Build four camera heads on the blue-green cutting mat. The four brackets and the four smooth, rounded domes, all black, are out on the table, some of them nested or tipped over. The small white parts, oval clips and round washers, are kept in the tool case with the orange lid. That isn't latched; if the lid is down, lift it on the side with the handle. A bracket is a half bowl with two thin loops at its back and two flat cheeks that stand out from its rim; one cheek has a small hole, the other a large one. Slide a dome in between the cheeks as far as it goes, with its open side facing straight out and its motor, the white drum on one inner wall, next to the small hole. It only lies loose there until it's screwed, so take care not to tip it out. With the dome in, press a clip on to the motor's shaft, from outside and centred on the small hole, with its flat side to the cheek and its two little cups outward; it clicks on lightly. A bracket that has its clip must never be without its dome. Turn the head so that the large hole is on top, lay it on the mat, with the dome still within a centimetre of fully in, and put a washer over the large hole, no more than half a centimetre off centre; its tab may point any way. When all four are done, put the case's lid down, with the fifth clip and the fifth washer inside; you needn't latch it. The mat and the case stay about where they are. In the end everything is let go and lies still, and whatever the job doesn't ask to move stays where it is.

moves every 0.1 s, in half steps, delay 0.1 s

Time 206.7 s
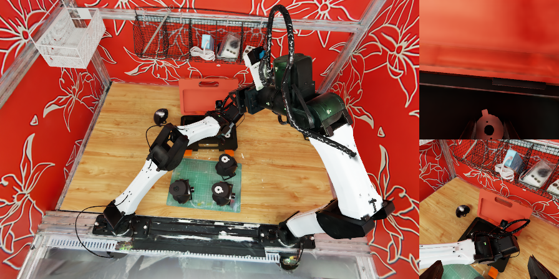C558 R522617363453548574585502553078 L513725410493575566599499511026

L494494494494502504500
L492478494494502504506
L492462494494502504500
L496444496
L500428500498502498500
L504420504
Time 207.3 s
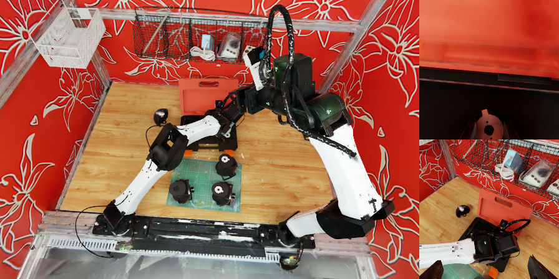C558 R522617363453548574585502553078 L512723409491576564599502511026

L504420506504502494500
L502422506504502494500
L504424508506500494500
L506424508506500492500
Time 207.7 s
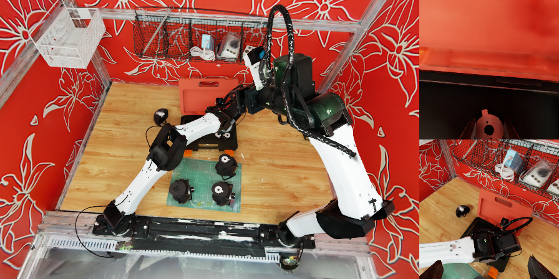C558 R522617363453548574585502553078 L512720409491577563599503511026

L507428510508500492500
L504440506506500494500
L502446506506500494500
L502444506506500492500
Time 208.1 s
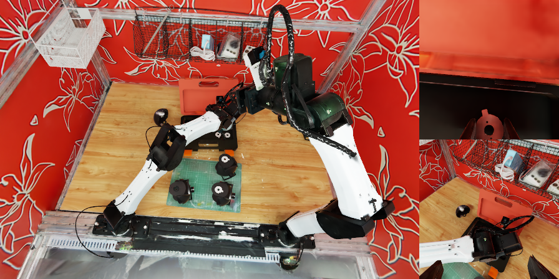C558 R522617363453548574585502553078 L512718409491577563599503511026

L504444508506500492500
L504444508506500492500
L504446508508500492500
L504452506506500492500
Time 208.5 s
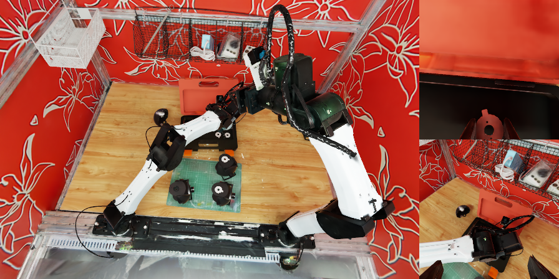C558 R522617363453548574585502553078 L512716409491577563599502511026

L504466504504502494500
L502486502
L500506500
L500512500
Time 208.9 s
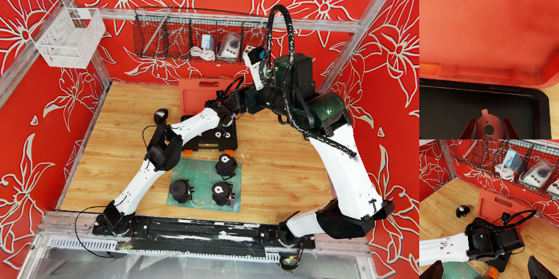C558 R522617363453548574585502553078 L513709409494575565599498511026

L500512500
L498510500
L498510500
L498510500
L498510500
L498510500
L498510500
L498510500
L498510500
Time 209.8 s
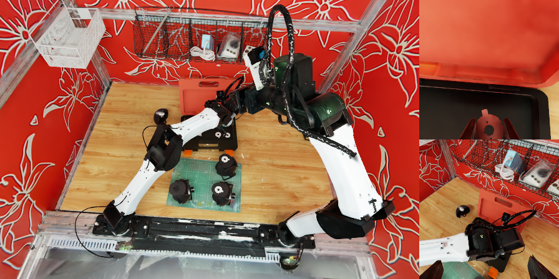C558 R522617363453548574585502553078 L514710409495576565599498510026

L498508500
L498508500
L510498495504516500500
L522488493508534496500
R496494502502500500500 L514476465508554498500
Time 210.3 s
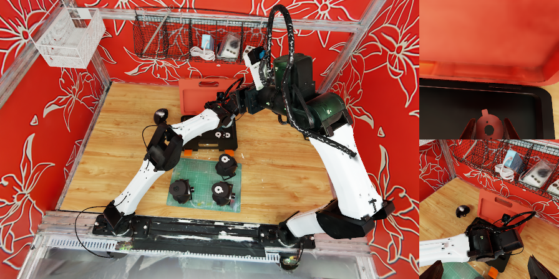C558 R522617363453548574585502553078 L513713408495576564600501507026

R494486504504500502500 L515438451512568491500
R481496513508496504500 L504412430515584487500
R467514524508494506500 L501404416517596483500
R444556535506488504490 L486418393517608485500
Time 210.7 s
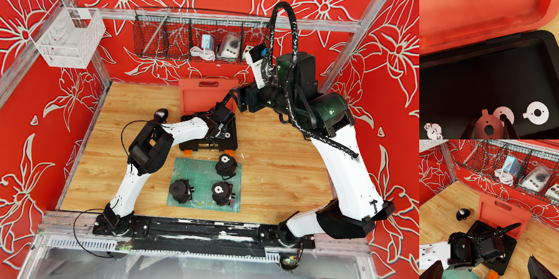C558 R522615363452545575585501553078 L508715395513580559597503474026

R424582540506482502490 L477430377515616487500
R408592541506478504477 L468440364513622489500
R404588543510476505482 L466440358513626489500
R401586548512476507475 L464440352513628487500
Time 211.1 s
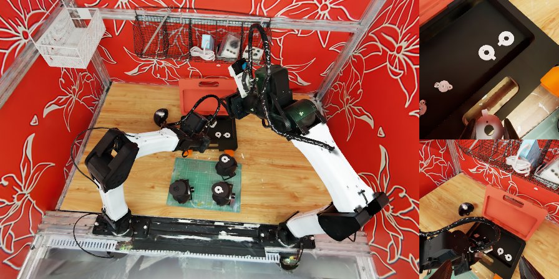C558 R513631368448548571581501559057 L497709374542579544571501430026

R399594552510476505484 L457446344511628489500
R397602552510476505481 L449454339510626491500
R397602550508476506489 L441462333506624494500
R398602546508474506491 L437466335504618496500
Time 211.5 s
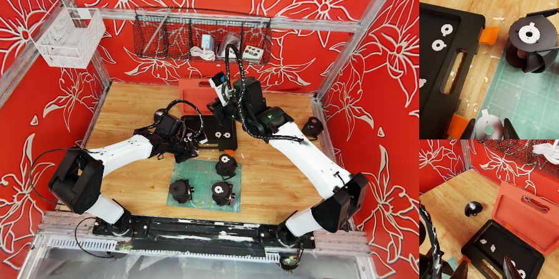C558 R500649376441548565575501567029 L487701354563575518523505403026

R398602544508474506500 L435468337500612496500
R400606542508474506500 L439468345498604496500
R400610538506474504500 L444462357496596494500
R402614536506474504500 L459456382496580492500
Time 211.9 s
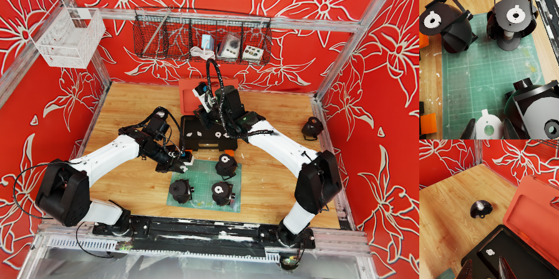C558 R486666383434548559567501574023 L476698335563577487472507404026

R402614534506474504500 L469458404495566490500
R402610534506474504500 L480476427493544490500
R402602536506474506500 L487492445492528492500
R402594538506476506500 L494500460490516493500
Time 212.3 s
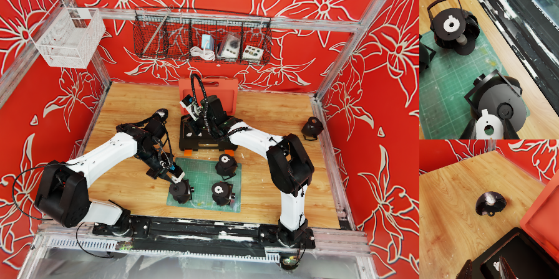C558 R474689389430550550559501581023 L471696324557577470445508417026

R406594535506478506500 L496506464488508495500
R414588531504480504500 L498502470486504495500
R421586526502484502500 L503498476488502495500
R435564518502488502500 L505492482490502495500
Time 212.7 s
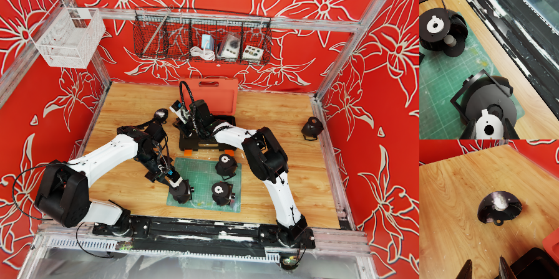C558 R461704397425549544552501586023 L470699321555577467441508420026

R443544511502490502500 L505490482488500495500
R454530503502492502500 L505488484488500495500
R462522500502494502500 L505490484488500495500
R474528493 L505490482488500495500
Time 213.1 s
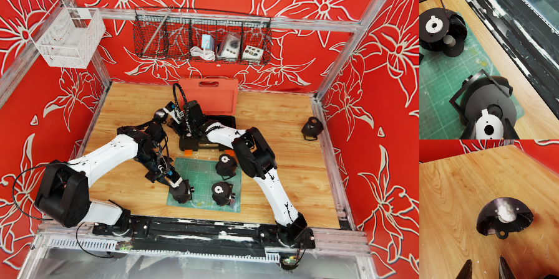C558 R454709401423547543549500587023 L470699321555577467441508420026

R481532489496494498500 L503490484490500495500
R485534489496496498500 L501492486492500496500
R487532489496496498500 L499496490494500498500
R489532487496496498500 L500498494
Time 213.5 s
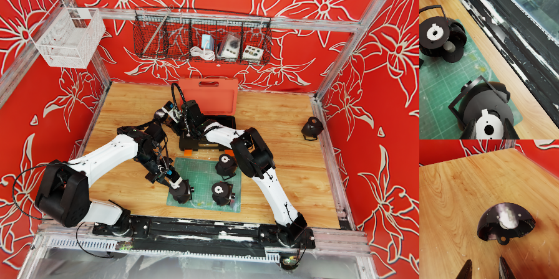C558 R453708401422546543548499587023 L470698320557574464441507420026

R489530487496496498500
R489530487496496498500
R489528489
R492518492
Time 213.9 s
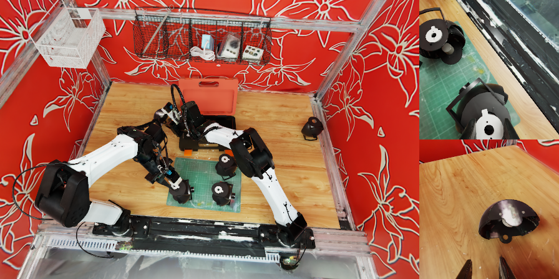C558 R452711401423547542548500588023 L470697319557573463441506420026

R496504496
R498492502
R500490504
R500492504
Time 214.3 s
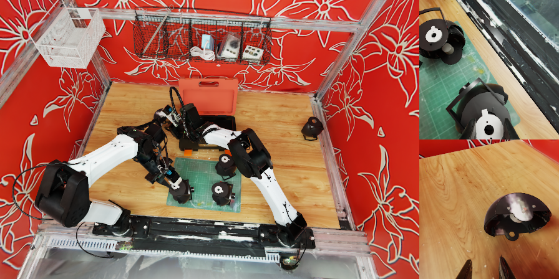C558 R451713399422548541547501588023 L470697319557573463441506420026

R500492502
R500492502
R500494502
R502494502
R502494502
R502496502
R502496502
R502496502
R502496502
R502496502
R502496502
R502496500
R502496500
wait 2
R494506506500504498500 L502506504
R487514511500506494500 L502510506
R471524516502506494500 L504520506
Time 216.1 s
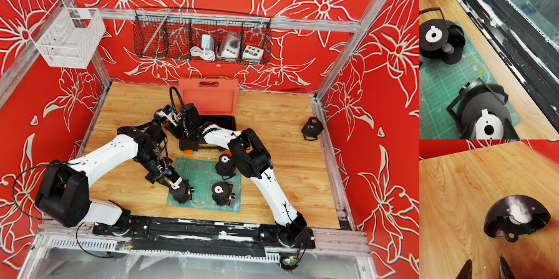C558 R451712400422547541547500588023 L470698319557573463441506420026

R455544517500506492500 L504528504496500502500
R454576507493504490500 L502528502
R460594500489502487500 L502526502
R472590500487502487500 L502518502
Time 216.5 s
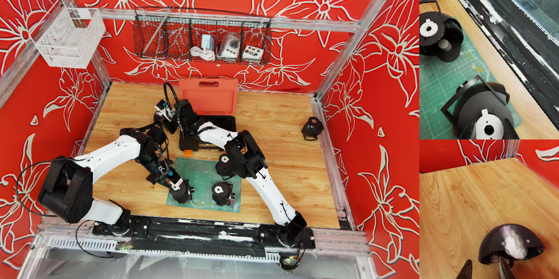C558 R444709404421543544548496588023 L470701319557573462441504419026

R476572507489504491500 L502512502
R482558507492504492500 L502506502
R486552503492504494500 L502504502
R492552494492502492500
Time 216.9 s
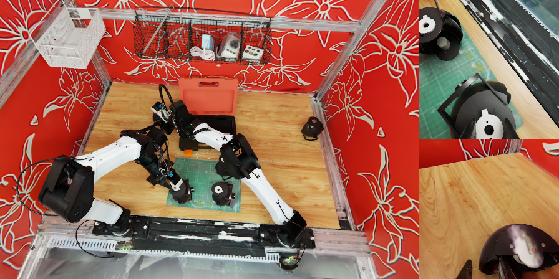C558 R440713407422544544547497588023 L471703320557573463441505420026

R495554490492502492500
R497554488492502492500
R497552490492502492500
R497552488492502492500
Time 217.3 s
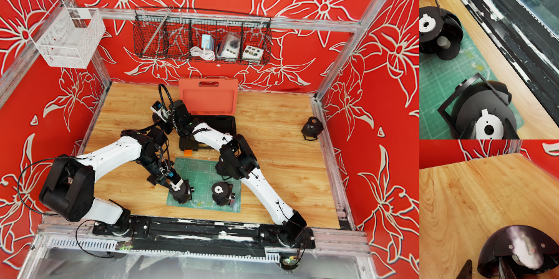C558 R439713407422544544547497588023 L471703320557573463441505419026

R497552490492502492500
R497548490492502492478
R500534492494502494478
R502512496496502496492
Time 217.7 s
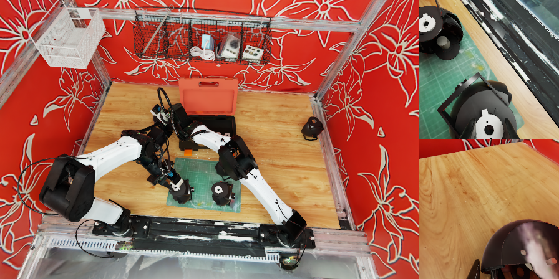C558 R439719406423547543548498588006 L471703320557573462441504419026

R506508496
R506492496496500496500
R506478496496500496500
R506460496
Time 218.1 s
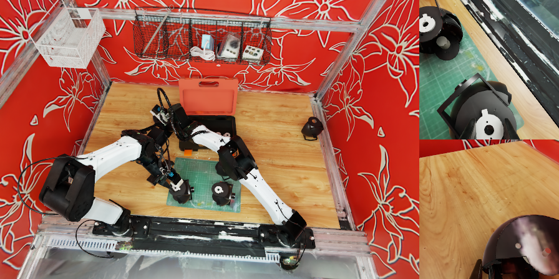C558 R439719406423547543548498588004 L471703320557573462441504419026

R506440496
R504428498
R502418500502500502497
R498412502506500506497
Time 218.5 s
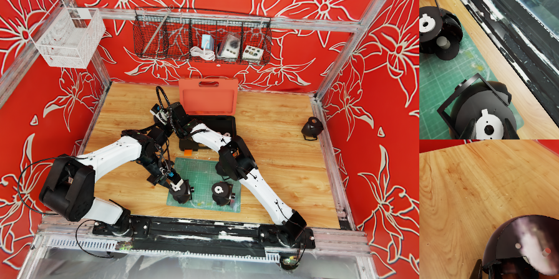C558 R439719405425552541548500588004 L471703320557573462441504419026

R496406504509500510497
R494404506511500509497
R494404506511500511497
R494404506513500511497
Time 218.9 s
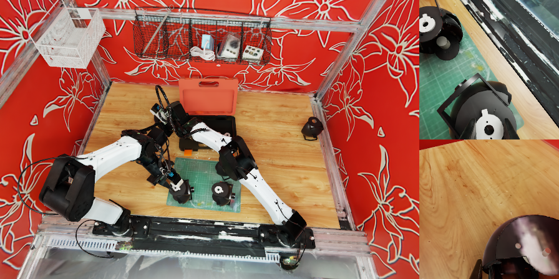C558 R440719405427554541549501587004 L471703320557573462441504419026

R492406506513498511497
R492406506513498511497
R492404506513498511497
R492408506515498513497
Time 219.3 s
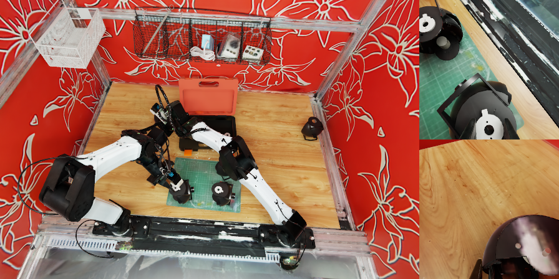C558 R440718405427555541549501587004 L471703320557573462441504419026

R492422506513498511497
R494450504508498508497
R496492502
R500522500
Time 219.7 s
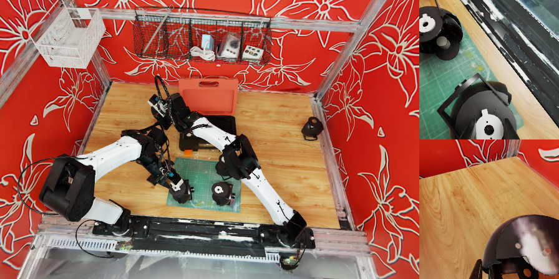C558 R439703406424547544549498587004 L471703320557573462441504419026

R500530498
R500530498
R502528500
R502528500
R502528500
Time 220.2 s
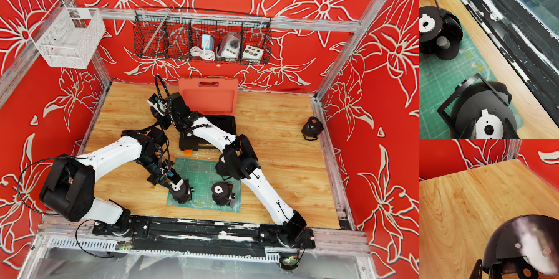C558 R439703406423547544549498587004 L471703320557573462441504419026

R502528500
R502524500
R502516502
R502506502
